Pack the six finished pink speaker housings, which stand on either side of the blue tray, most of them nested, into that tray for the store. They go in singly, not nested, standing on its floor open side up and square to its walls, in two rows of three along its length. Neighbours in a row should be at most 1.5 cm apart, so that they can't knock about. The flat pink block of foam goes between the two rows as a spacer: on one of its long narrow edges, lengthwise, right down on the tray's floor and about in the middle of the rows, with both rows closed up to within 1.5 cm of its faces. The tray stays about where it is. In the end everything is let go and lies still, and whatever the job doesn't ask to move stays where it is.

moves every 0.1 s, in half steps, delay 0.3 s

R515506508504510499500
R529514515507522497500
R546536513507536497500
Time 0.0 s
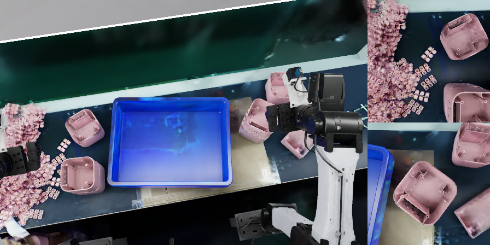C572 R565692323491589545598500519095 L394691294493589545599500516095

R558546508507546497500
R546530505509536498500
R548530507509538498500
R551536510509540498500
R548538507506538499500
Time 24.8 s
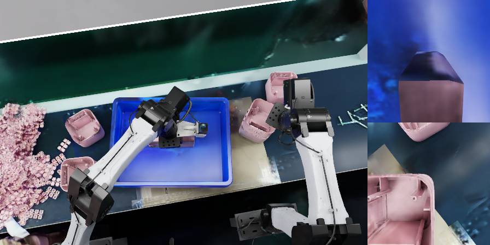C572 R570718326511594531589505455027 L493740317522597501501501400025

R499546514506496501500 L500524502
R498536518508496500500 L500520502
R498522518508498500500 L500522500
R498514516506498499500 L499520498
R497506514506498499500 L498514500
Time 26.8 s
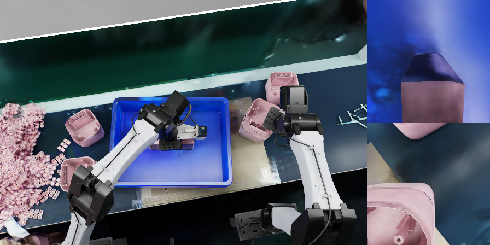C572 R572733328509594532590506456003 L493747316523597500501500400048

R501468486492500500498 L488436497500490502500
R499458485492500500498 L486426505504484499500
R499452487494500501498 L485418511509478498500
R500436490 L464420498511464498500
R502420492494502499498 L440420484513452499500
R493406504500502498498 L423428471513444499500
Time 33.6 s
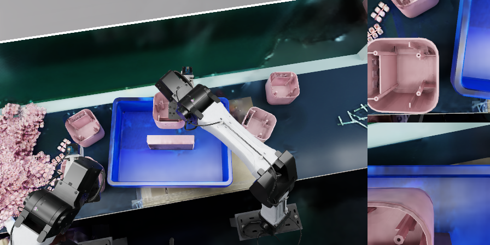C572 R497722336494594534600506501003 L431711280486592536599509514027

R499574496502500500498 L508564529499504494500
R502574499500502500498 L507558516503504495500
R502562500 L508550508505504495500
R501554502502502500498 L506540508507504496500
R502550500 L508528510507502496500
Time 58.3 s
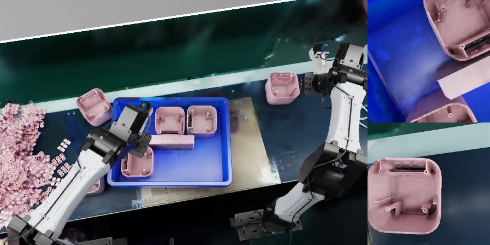C572 R596727360491591540600507506025 L462726315510594533589507456000

L447474533512546484500
L447470533514546485500
L449470535513546487500
L446472537511540488500
L446476539511536490500
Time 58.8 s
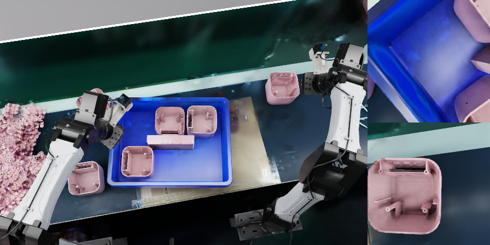C572 R596727360491591540600507506025 L445727321518593531579504439026

L447480535511530490500
L463480526509526490500
L472478524508524492500
L478476522508520492500
L480476522510518492500
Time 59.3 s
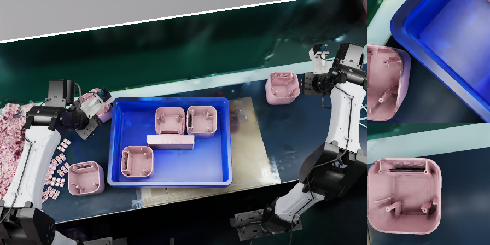C572 R596727360491591540600507506025 L429727328523593528569505428026

L484480517508514492500
L486478517508512492500
L494478517509510490500
L501474515509508490500
L503476513509508490500
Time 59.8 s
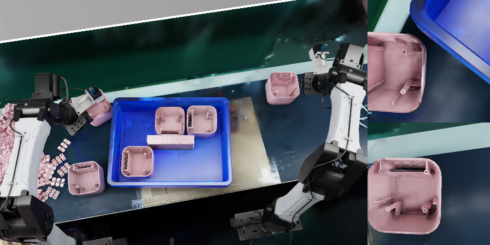C572 R596727360491591540600507506025 L421729331523594526563506422026

L501474515509508490500
L496476516509508490500
L494478517507508489500
L501476515507506489500
L507476512507506487500
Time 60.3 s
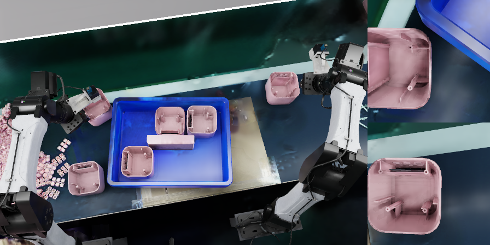C572 R596727360491591540600507506025 L419729332523594526560507420026

L513474507507504487500
L513474507509504488500
L512474509509504488500
L512474509509504488500
L510474509509502490500
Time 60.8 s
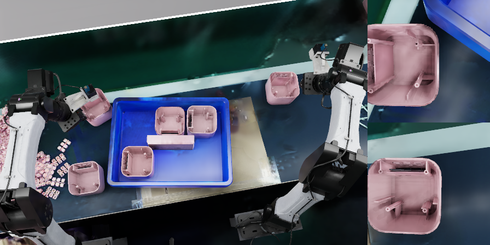C572 R596727360491591540600507506025 L417729333523594525559507419026

L509478506506502491500
L507484504505502495500
L504490501
L500494500
L499496498
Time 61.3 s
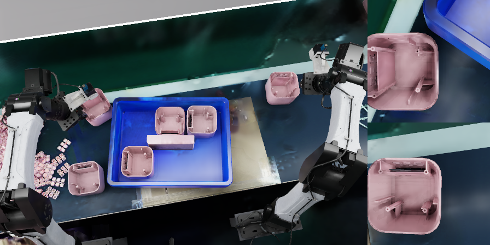C572 R596727360491591540600507506025 L418727334528592527558506419026

L499496498
L499496498
L499496498
L499496498
L499496498
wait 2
L499504498
L499504498
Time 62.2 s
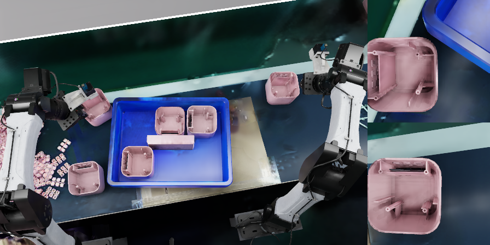C572 R596727360491591540600507506025 L418726334529592528557507418026

L499504498
L499504498
L499504498
L499504498
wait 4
L507512514501496504500
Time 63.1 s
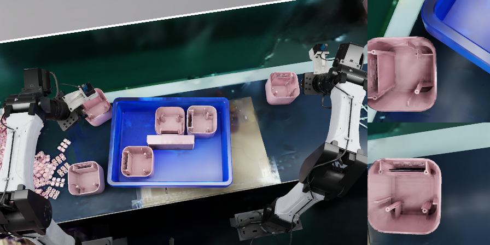C572 R596727360491591540600507506025 L418726334529592528557507418026

L514524526503494507500
L532542538505496505500
L549560546
L543556543
L531572534498498500500
L519586523494496499500
L513594513492498498500
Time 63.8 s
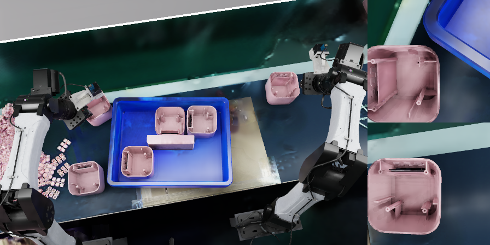C572 R596727360491591540600507506025 L422730336526592530558510419026

L512594511492498498500
L509578512
L509566514
L508552516
L508546516
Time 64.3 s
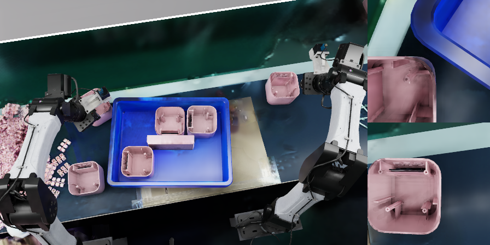C572 R596727360491591540600507506025 L424742337526593527558508419026

L509538512
L510534511
L508532508
L509532506
L509532506
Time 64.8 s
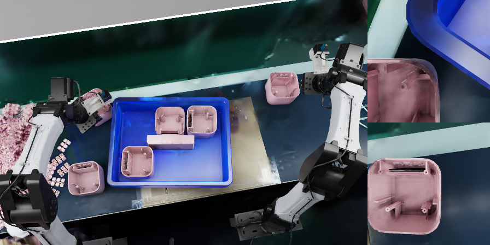C572 R596727360491591540600507506025 L424746338526592529558509419026

L509532504495500497500
L509528504
L508516502
L506504501499500498474
L502500499499500498474
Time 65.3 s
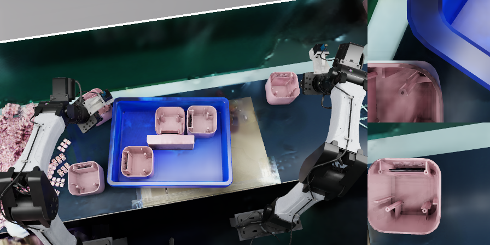C572 R596727360491591540600507506025 L425749339526593528558508419026

L502500499499500498491
hold
hold
hold
L501476488496500499497
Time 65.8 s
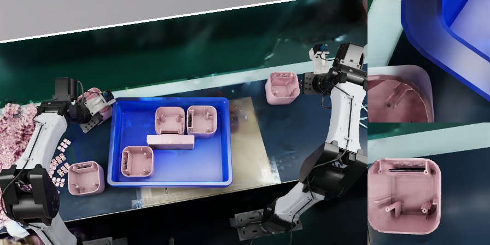C572 R596727360491591540600507506025 L425750339526593527559507419005

L501450478492500498497
L501410478492500498497
L500372484
L495346503504492501497
L492342508505486503497
L510340500511472505497
L527346490515460506497
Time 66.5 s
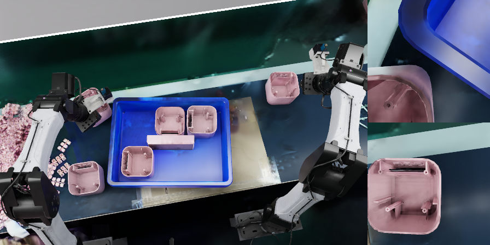C572 R596727360491591540600507506025 L425741337527594522559502419005

L551394465509456504497
L565414452512454503497
L562426453514454503497
L555442458516452504497
L552452469518452502497
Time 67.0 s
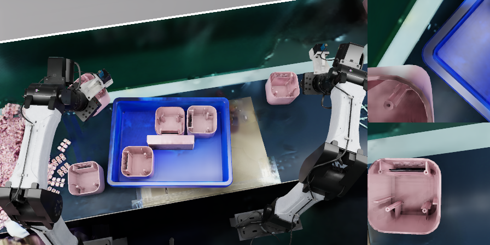C572 R596727360491591540600507506025 L432720338522593529570505429005

L552460469518450502497
L528456484520460501497
L530450487522460501497
L535448484522460501497
L545450476522456501497
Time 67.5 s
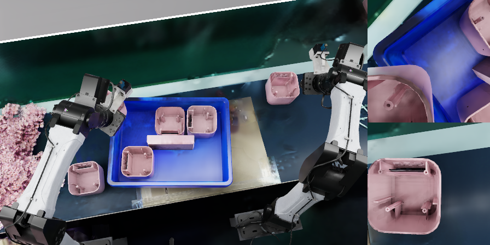C572 R596727360491591540600507506025 L449718326514594530583505444005

L536452480522466501497
L534454479520464501497
L533456481520460501497
L541456475520456503497
L531458481518466502497
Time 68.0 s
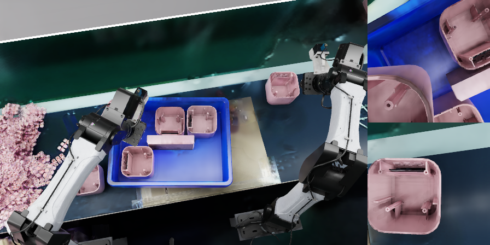C572 R596727360491591540600507506025 L462717319508594534591507458005

L531458481518464502497
L533466483518460504497
L540472477515456506497
L529472482515466506497
L529476482514470503497
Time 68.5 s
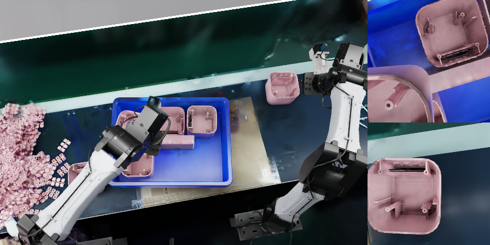C572 R596727360491591540600507506025 L473715312503593537596507474005

L530476485514472503497
L543476483516472504497
L541478485514478503497
L532488485511480505497
L518490492511480505497
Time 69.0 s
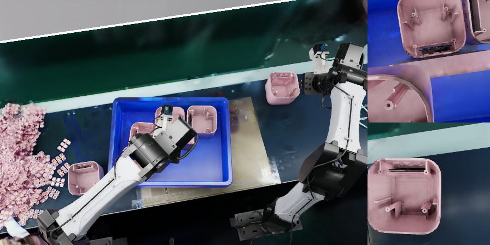C572 R596727360491591540600507506025 L485716306497593537599508488005

L513490499511480505497
L510488502511484505497
L510484500511488505497
L505482503513490505497
L499478506513490505497
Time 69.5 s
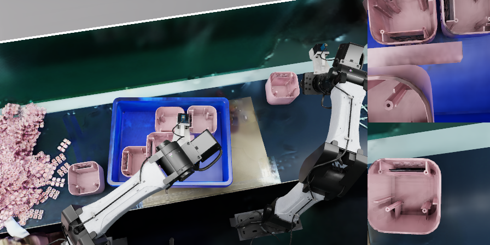C572 R596727360491591540600507506025 L496719301495593535600507496005

L490482508513492507497
L485484511513494507497
L483488510513496507497
L486494509510496509497
L486496509510496509497
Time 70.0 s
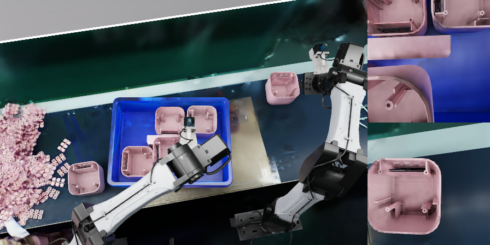C572 R596727360491591540600507506025 L500721299495594534600506499005

L485490511511496507497
L487488511513498507497
L485486511513498507497
L485486511513498507497
L485484511513498507497
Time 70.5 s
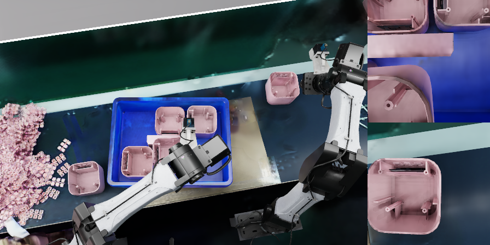C572 R596727360491591540600507506025 L500722299493594533600507500005

L487482511511498505497
L489482510510498502497
L492484508508498502497
L495486505
L498488501
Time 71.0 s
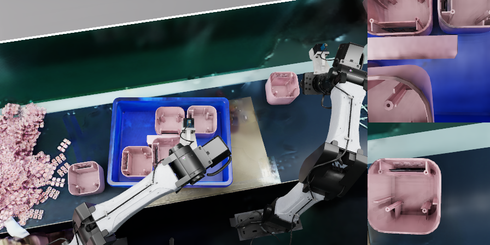C572 R596727360491591540600507506025 L499723299491593535600510500005

L500490500
L500490498
L500490498
L500490498
L500492498
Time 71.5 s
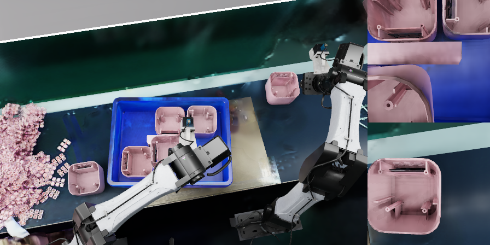C572 R596727360491591540600507506025 L498722301489592538599511502005

L502494499
hold
hold
hold
R501510506495502497500 L512500503503504495497
R501518513491504496500 L519498505507506489496
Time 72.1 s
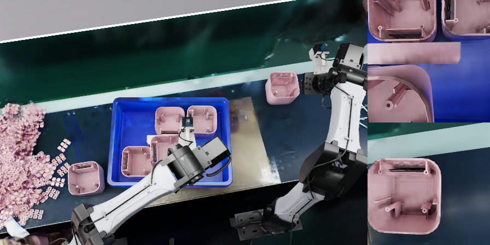C572 R596727360491591540600507506025 L498721300490592538599510502005

R504534534489504495500 L523520499505508489497
R505548548486504497500 L524542493502510490497
R500562551488502497500 L519570490499510496496
R499568547490502498500 L515590489499510498497
R498546526494502499500 L514568495499508498496
R499542514498502500500 L511564498499506498496
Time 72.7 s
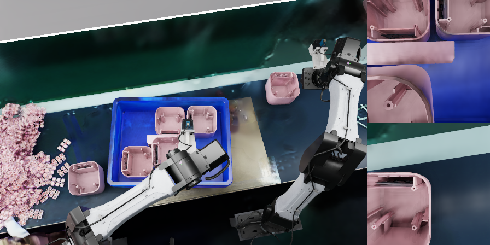C572 R599732366494593537600505504025 L499723299494591541600507500005

R498542501498500501500 L510560502499504498496
R495550497 L502574499
R494556490 L499576496495504503496
R495552495 L502564499
R497544497 L506554501
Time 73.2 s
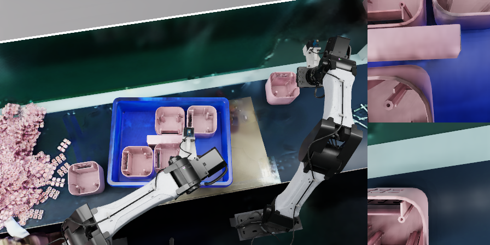C572 R599742370495594533600505503025 L499737298493591540600508498005

R498534500 L504548501498502501497
R497528497 L500546498495502505497
R497522497 L500538498495502505496
R495518495 L499536498495502505496
R495518495 L497536497494502507497
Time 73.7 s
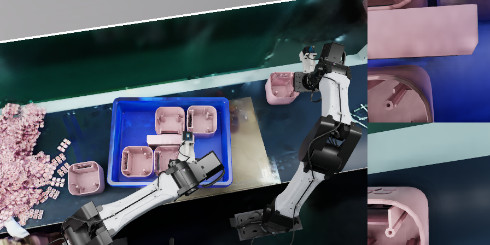C572 R599749369494594532600505503025 L499744298494591540600508498005

R494518492 L497538495494502507497
R494518492 L495538495494502507497
R496516493 L495536495494502507496
R497510495 L495528495495502505497
R497504497 L499514498
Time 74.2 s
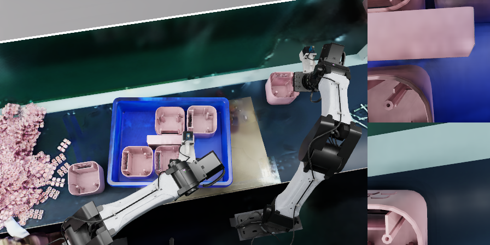C572 R599750370495594533600505503025 L499744298494591540600507498005

R498500500501500502475 L502502499498502500523
R498498500501500502475 L502502499498502500523
R498496501501500502490 L500502498498502500517
hold
hold
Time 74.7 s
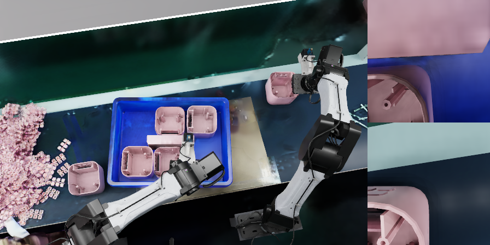C572 R598752369493595531600506503007 L499748298492592539599510497018

hold
R498472489498500501498 L489478493497500503500
R494448480494500501498 L482454490496500507500
R491408479496502499498 L491418494498500501500
R490372483500504498498 L503386503503500495500
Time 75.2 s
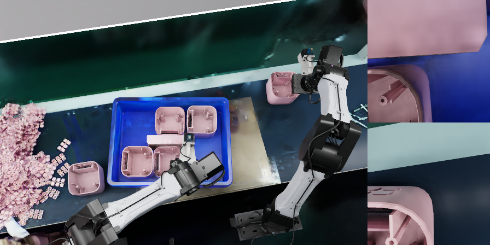C572 R598752369493595531600506503003 L499748297492592538599510496026

R477366474505504495498 L484390500504498491500
R460372460507504496498 L450408492504496493500
R447388446507504497498 L429426485501496496500
R439408438505504497498 L418442483501494496500
R438430434 L414458482501494494500
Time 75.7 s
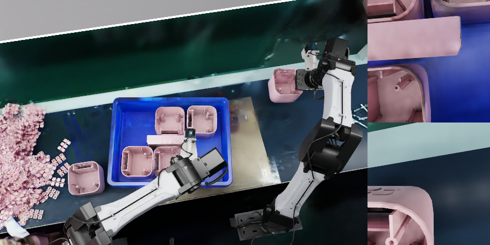C572 R597741366493596529600507502003 L499737297493592539600509496026

R438440430500506498498 L413468477501496494500
R458450451502506499498 L444470487502498492500
R458452451505506497498 L451468490504498491500
R455456448505508497498 L446474487504498491500
R441458435505506497497 L425480480504498493500
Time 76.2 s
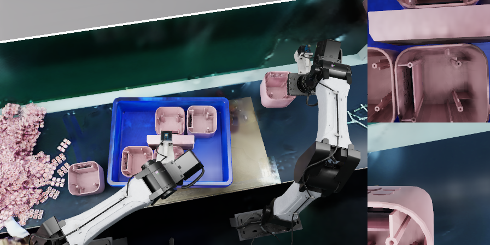C572 R585729356494595529600506502003 L482731293492593537600509499026

R455456454507506496498 L444476487504498493500
R458456453509506496498 L447474490504498491500
R457464449507508496498 L446480487504498491500
R445470436505508497498 L425488480502498492500
R459468455507508497498 L446482487504498493500
